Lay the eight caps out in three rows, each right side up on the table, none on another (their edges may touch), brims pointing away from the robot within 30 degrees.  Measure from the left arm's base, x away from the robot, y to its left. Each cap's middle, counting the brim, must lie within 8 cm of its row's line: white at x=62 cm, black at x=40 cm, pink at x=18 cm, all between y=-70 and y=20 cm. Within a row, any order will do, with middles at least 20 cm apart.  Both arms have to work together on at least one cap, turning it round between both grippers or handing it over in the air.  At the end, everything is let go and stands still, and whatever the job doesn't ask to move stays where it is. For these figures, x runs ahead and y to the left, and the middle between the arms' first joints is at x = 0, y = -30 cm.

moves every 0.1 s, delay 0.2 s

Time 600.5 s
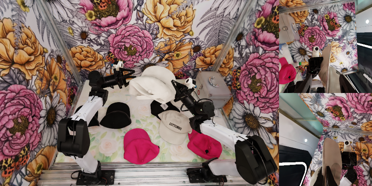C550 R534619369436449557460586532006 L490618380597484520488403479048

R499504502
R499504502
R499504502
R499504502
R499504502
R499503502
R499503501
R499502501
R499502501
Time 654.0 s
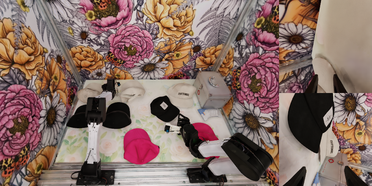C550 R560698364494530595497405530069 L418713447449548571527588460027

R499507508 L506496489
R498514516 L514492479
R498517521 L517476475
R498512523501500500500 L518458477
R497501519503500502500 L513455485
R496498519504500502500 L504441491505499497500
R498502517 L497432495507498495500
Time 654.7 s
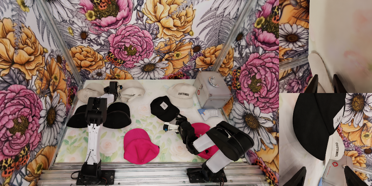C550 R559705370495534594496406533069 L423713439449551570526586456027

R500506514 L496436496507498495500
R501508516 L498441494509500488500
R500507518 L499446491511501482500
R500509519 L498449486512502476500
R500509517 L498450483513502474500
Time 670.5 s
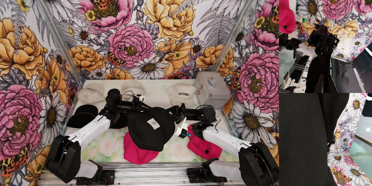C550 R521638336402483498518402494005 L511640340599499485504406533008

R500502499 L500503498
R499502498 L500502498
R500501498 L500502498
L500502498
L500502499
R500501498 L500502498
R500501498 L500502498
L500502499
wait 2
R500500498500499500540
R500500498500499500540
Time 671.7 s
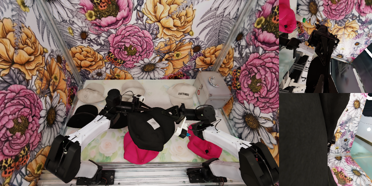C550 R521639336401483498517402495005 L511641340599499485505406534008

R501493504501503503531 L500497502505499498495
R501487509502508506505 L502484509516495494500
R501486511502509507500 L502479511519494493500
R501487512501509506500 L502480511519494493496
R501489512500508506500 L502480509517495493496
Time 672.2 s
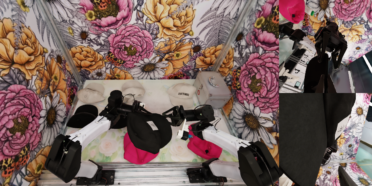C550 R521642332401489488512401497047 L510646337598503479514415550005

R500491511499507504500 L501481507515496494496
R512496510499510503500 L498483505512498495496
R524501509498513502500 L495486502509499496496
R536501509499517502500 L493491500506500497496
R541497510500519502500 L491494498503501498496
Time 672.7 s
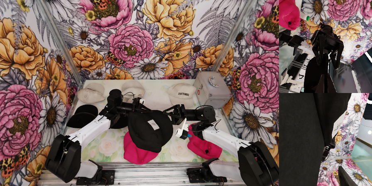C550 R523640334401485495516401495047 L511643339599502483509409540005

R529495507501514501500 L491495498503501498496
R524487513500514501500 L491495496
R521481520499516501500 L491496494
R518482522498516501500 L491496493
R520477522500518501500 L488498508502497500496
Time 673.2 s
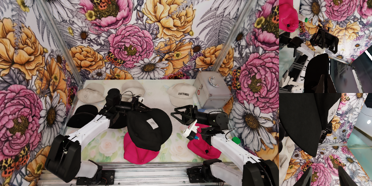C550 R535638338403482516516402489047 L510642341599501484507408537005

R522478521500520500500 L485500522503491501496
R522480520500519500500 L486501528503490501496
R522481517501518499500 L490504535503488502496
R521485515500517498500 L495510540503487503496
R522486514500518498500 L496516546502486505496
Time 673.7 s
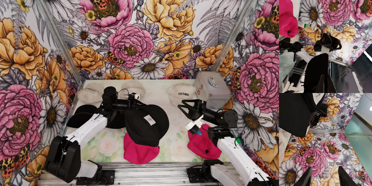C550 R543630344409480537515402485047 L505641346600501492504406534005

R517487509500515498500 L496515539501488504496
R518488507500515498500 L498517538502488505496
R520489506500516497500 L500519538503488505496
R523487505501517496500 L502522543504486506496
R518488503501514497500 L501520536503488505496
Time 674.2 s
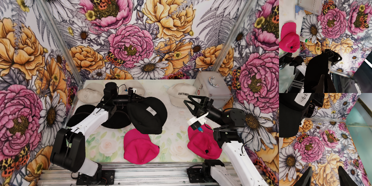C550 R551626347418481554511402483047 L505645361600506508504405530005

R511492502501509497500 L502523534503488506496
R505497502500504498500 L504525534504489507496
R503498502500503498500 L507528538504488508496
R502495500501502498500 L505525531503490507496
R501494500502501498500 L507529527503491507496
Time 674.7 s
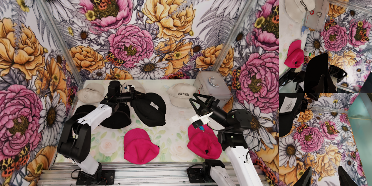C550 R555623348425483564507402482047 L506654375596513523507404526005

R501493498503501498500 L509531524504491508496
R501493498503501498500 L512535527505490509496
R501496499 L509529523504492507496
R500498499 L509529521505492507496
L509529519507492507496
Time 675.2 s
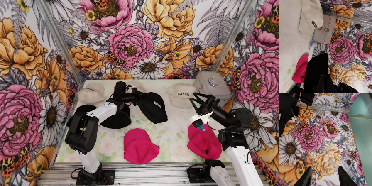C550 R556622348426483565506402481047 L509667385591524535515405526005

L511531519508492507496
L511528516507493506496
L508526513506494505496
L506521510506495504496
L505518507506496503496
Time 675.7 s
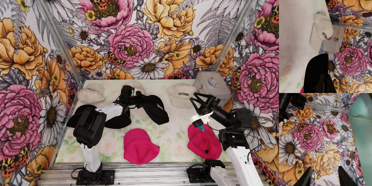C550 R556622348426483565505402480047 L513681391584533544524406524005

L505517504504497503496
L504516502503498502496
L503516501502498501496
L503516500502498501496
L503517499
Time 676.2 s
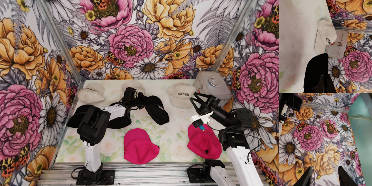C550 R556622348426483565505402480047 L514686394580535549528406521005

L503518498500499501496
L503519498500499501496
L502517497
L501514497
L501511496
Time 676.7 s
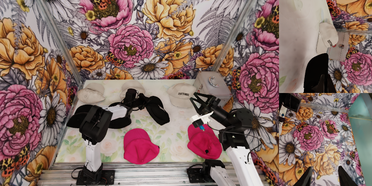C550 R556622348426483565505402480047 L515689395578535552529406520005

L500510496
L500510496
L501511495
L501510496
L501506497
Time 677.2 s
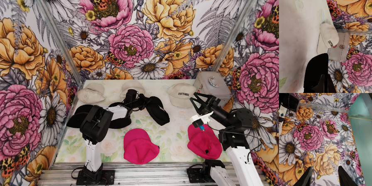C550 R556622348426483565505402480047 L515690395577535553529406519005

hold
L501497499
L501497499
hold
hold
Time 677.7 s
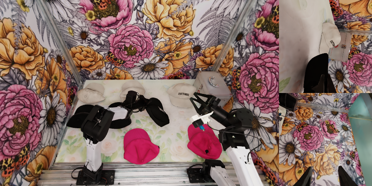C550 R556622348426483565505402480047 L515692394578536552530407520005

hold
L498507499500501504508
L495515498500501508500
L488524496500502512500
L481531495500502515500
L481530496499501514500
L479539493497500517500
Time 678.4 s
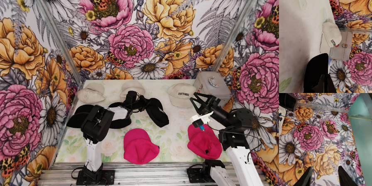C550 R556622348426483565505402480047 L515692394578536551532407517005

L475546492496499519500
L473551492495499521500
L472555492493498522500
L471558492492497522508
L470561492491497523500
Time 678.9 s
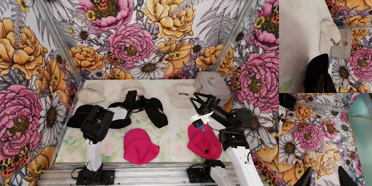C550 R556622348426483565505402480047 L516692393579535551535407508006

L469564492490496523500
L470567491488496524500
L470566491487495523500
L470566491487495522500
L470566491486494522500
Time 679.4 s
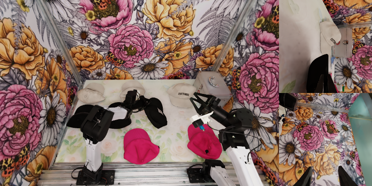C550 R556622348426483565505402480047 L515692393579535551539408503007

L471566491486494521500
L470566491486494521500
L470566491486494521500
L471568491485494522508
L473569490485495522500
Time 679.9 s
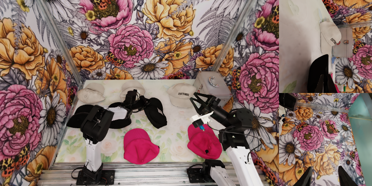C550 R556622348426483565505402480047 L515692394578535552540408502007

L475567489485495522508
L477565487484495520500
L478564486483496519500
L480562485483496518519
L480561484483497518519
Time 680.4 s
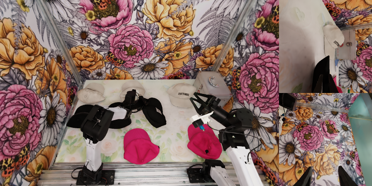C550 R556622348426483565505402480047 L513694395575537554543410501009

L485549485485498514512
L497506495495500503500
L500500500500500500500
L500500500500500500500
hold
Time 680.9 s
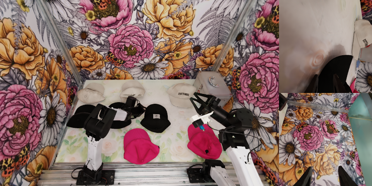C550 R556622348426483565505402480047 L506715390565559548559421516027

hold
hold
hold
L493492494
L485484488
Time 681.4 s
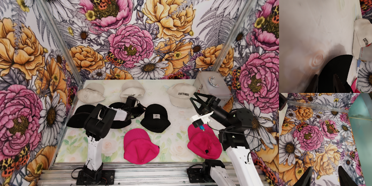C550 R556622348426483565505402480047 L506715390565559549561422514027

L483464486498497499500
L486443487499496499500
L506423494502494497500
L515427501506496494500
L527418508508494492500
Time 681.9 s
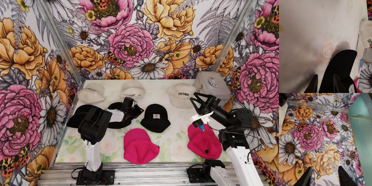C550 R556622348426483565505402480047 L499712385559565548563426523028

L526434508508497492540
L539428509508494491540
L532434509509495490524
L545424511511493489500
L535434510510495489500
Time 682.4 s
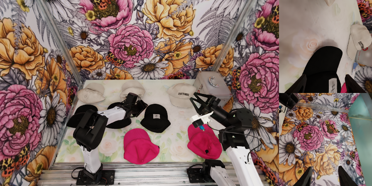C550 R556622348426483565505402480047 L504700385554566551563427528067

L540436512510494488500
L544444510509494488500
L550448510508493488500
L545454508508495488500
L545458508507495488500
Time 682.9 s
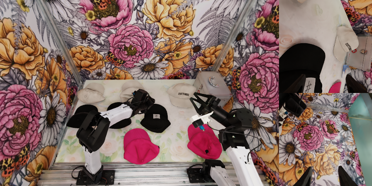C550 R556622348426483565505402480047 L517690387552562559559424528069

L545460509507493487500
L553458511508493486500
L545458508508494486500
L547461506508495486500
L548463507508494485500
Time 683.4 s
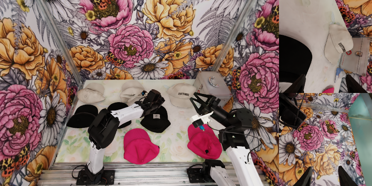C550 R556622348426483565505402480047 L532688388549560564555422530069

L555464509508493484500
L547464506508495484500
L547467504508495483500
L546468506508494482500
L554469508509493480500
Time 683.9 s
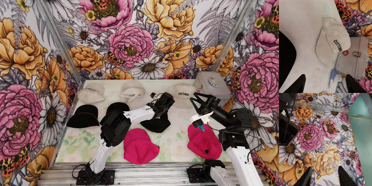C550 R556622348426483565505402480047 L547691389546557568551420532069

L546468507509495481500
L544474503508495480500
L541479504508494479500
L543481507509493477500
L539479505508495479500
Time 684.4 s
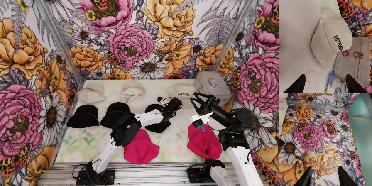C550 R556622348426483565505402480047 L559698390544552573543416533069

L531478503508496479500
L525472504508497479500
L523468505508497479500
L521471504508498480500
L520471502507499483500
